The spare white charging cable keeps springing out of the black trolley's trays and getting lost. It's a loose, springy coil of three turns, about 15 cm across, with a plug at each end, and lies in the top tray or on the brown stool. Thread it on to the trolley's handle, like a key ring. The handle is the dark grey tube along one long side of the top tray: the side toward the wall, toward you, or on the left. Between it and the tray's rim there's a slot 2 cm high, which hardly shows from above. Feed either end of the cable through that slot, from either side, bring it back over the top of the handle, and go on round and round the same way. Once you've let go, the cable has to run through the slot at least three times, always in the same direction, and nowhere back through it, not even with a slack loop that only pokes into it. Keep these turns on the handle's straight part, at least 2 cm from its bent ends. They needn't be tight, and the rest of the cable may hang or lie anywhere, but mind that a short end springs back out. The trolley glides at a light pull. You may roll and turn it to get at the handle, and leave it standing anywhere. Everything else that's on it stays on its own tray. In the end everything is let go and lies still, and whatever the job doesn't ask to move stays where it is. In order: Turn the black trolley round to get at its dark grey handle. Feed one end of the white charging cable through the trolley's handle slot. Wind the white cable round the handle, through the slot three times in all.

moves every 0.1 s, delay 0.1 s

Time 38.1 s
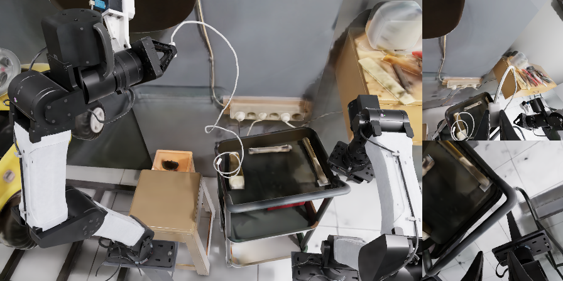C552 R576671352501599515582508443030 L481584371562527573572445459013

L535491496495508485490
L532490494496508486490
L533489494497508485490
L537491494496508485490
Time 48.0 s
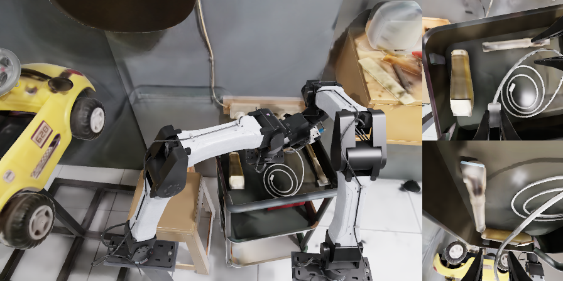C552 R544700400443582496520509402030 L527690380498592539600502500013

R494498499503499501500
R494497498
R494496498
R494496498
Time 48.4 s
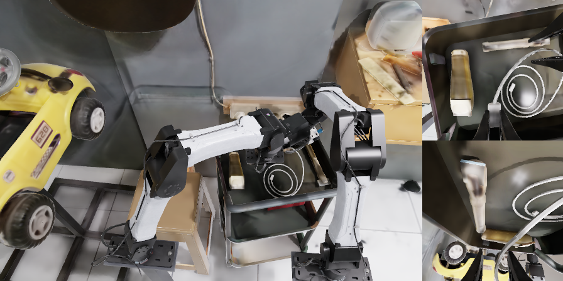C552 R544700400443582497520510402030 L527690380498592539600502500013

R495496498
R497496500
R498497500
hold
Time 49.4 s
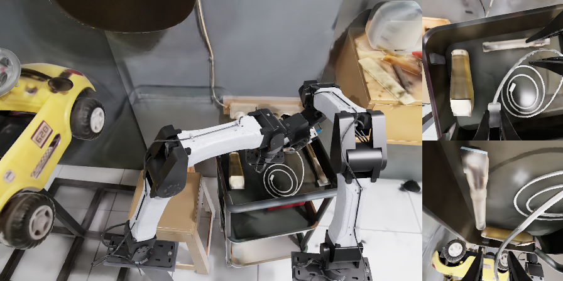C552 R542699399442581498520512403012 L527690380498592539600502500013

R501500500500500500488
hold
hold
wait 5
L500500500500500500524
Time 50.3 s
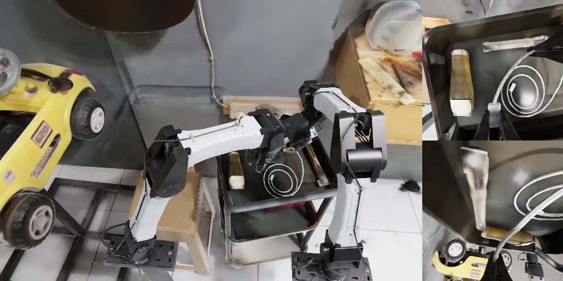C552 R542699399442581498520512403002 L527690380498592539600502500013

L500500500500500500524
L500500500500500500519
hold
hold
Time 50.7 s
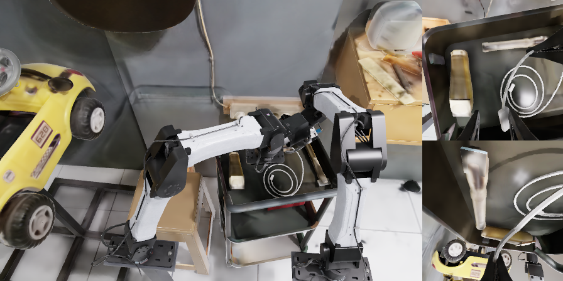C552 R542699399442581498520512403002 L528690380498592539600502500035

hold
L500489495
L500478490
L501467486
L501460483
L499471485
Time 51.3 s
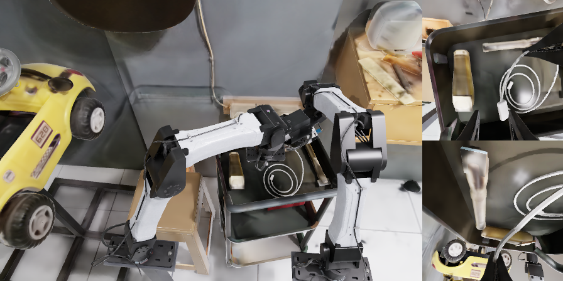C552 R542699399442581498520512403002 L529683379500592540600500500035

L495486490
L492497495499499503500
L495498497
L497497497
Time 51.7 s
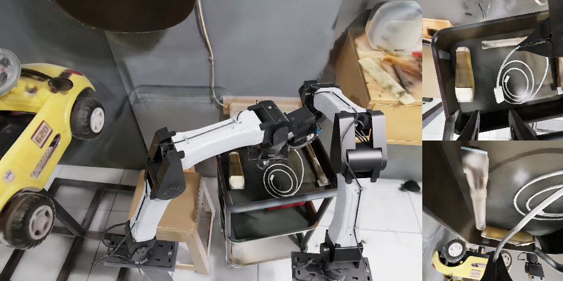C552 R542699399442581498520512403002 L529680376499592540600501500035

L498497497
L498497498
L499497500
L500497500
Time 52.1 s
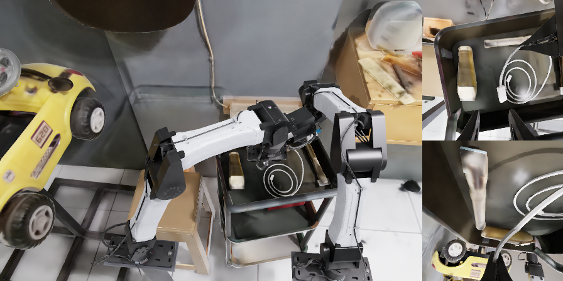C552 R542699399442581498520512403002 L527680376497592539600503501035

L501497500
L502497500
L502497500
L501498500
hold
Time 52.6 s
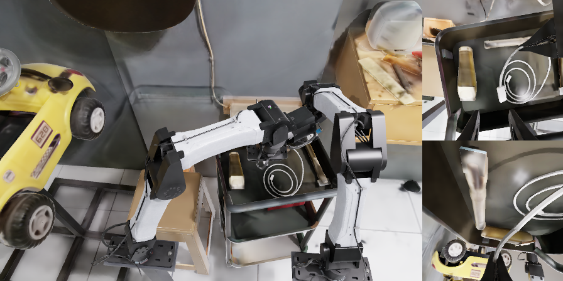C552 R542699399442581498520512403002 L528679376498592540600502501035

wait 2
L487495498503505499500
L473489496506510498500
L463483495508514497500
R499491497504496498498 L464475498511517494500
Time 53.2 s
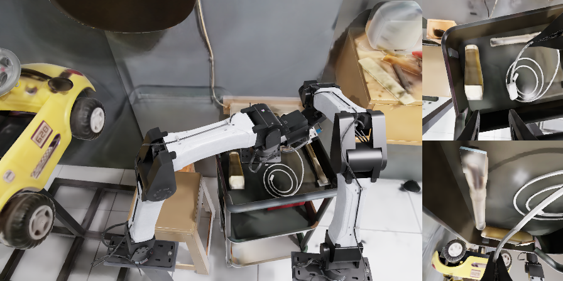C552 R542699399442581498520512403002 L519679373499591541600504495035

R499482493508491496498 L468475501513519494500
R499478492511490495498 L474484504511518496500
R498472489514486492498 L479489510510520497500
R499472487516483491498 L483492514509524497500
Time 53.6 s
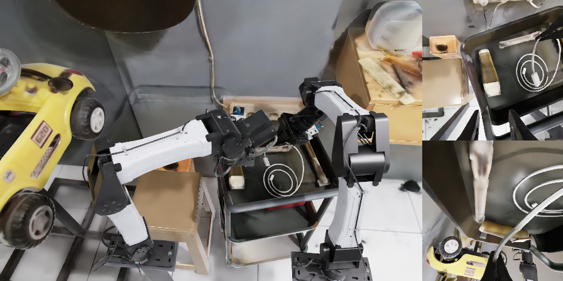C552 R542693397444583501528520406002 L507671371511586549598499479035

R499476483516480490498 L487495516507528497500
R500480481516479489498 L494495515506531496500
R500486478516478489498 L505496516505534494500
R500491476515477489498 L511500516504536494500
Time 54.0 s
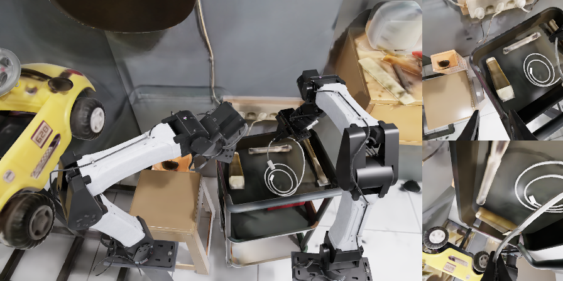C552 R540683392450586505547532418002 L498670377523583551591500459035

R500494476515477489498 L516501517504537493500
R500495477515476489498 L519501516504537492500
R500495478516476489498 L522500515505538491500
R500495478516476489498 L524499515506538490500
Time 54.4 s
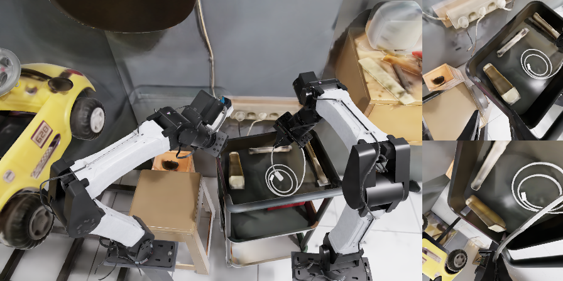C552 R539680383455589506567538436002 L498671383538582543577498436035

R500495478515476489498 L526501515506538490500
R500496479515475489498 L527505514506538491500
R500498479514475489498 L529505513506538491500
R500499478514475488498 L531501512507538490500
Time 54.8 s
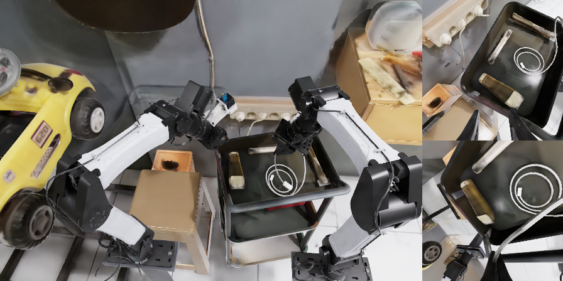C552 R537677374460591509583540461002 L500674388552580530555495417035

R499500477514475488498 L533496512507537488500
R499500478514476489498 L534492512507537487500
R500501478513476489498 L535494510506537488500
R500501478513476489498 L534497507505536489500
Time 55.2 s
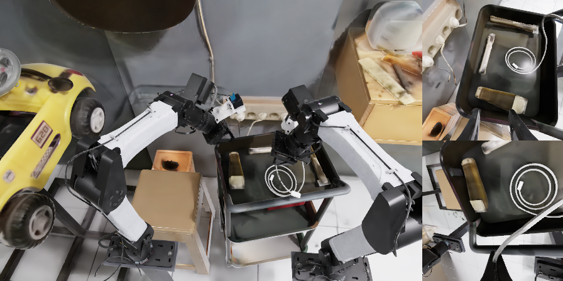C552 R536675365465593511592536488002 L508676393563576515527496404035

R499503478512475488498 L534501502502536490500
R499504477512475488498 L532503499500535490500
R499505477512476489498 L532504498499535489500
R500505477512476489498 L531505496497534489500
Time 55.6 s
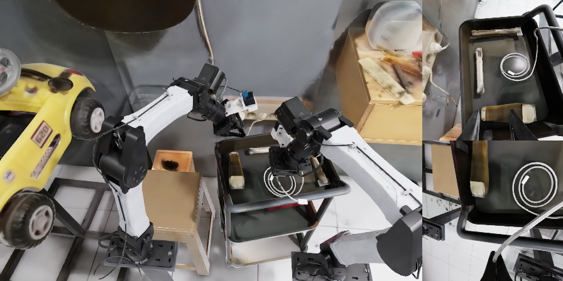C552 R534675355470595512595528517002 L517678397568574496497497400035

R499505478512476489498 L531506493496534488500
R498505479512476489498 L532506492495533487500
R498506479511477488498 L530507490494532485500
R499505479511477488498 L530507487493532483500
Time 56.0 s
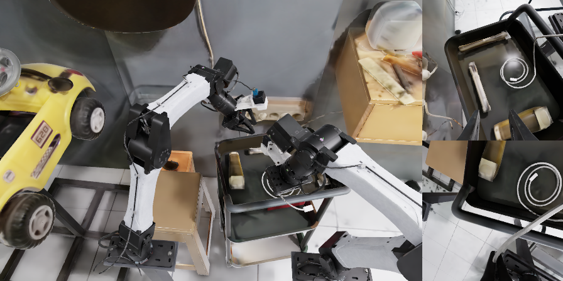C552 R532676345474596514588518544002 L526681401568569477469499405035

R499505480511478488498 L520503484492524486500
R499505480511478489498 L510500483492515489500
R499507481511478489498 L502496482492508492500
R499508482510478489498 L503493487494505492500
